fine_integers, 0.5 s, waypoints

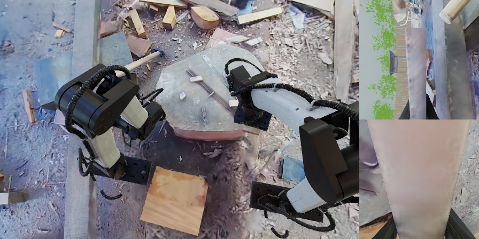R 227 -147 259, -10 -25 -96, -17 -95 26, 56. L 187 373 283, 32 93 -15, 0 -17 -99, 12. Camera 56 3 991, 19 13 -97, 19 -98 -10
22730,-14723,25933,28682,-2718,-1191,5637,18715,37334,28294,-17186,2387,-2905,1222

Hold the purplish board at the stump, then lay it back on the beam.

22583,-14973,26053,28632,-2709,-1278,1510,16765,24493,32104,-15114,4491,-5536,0
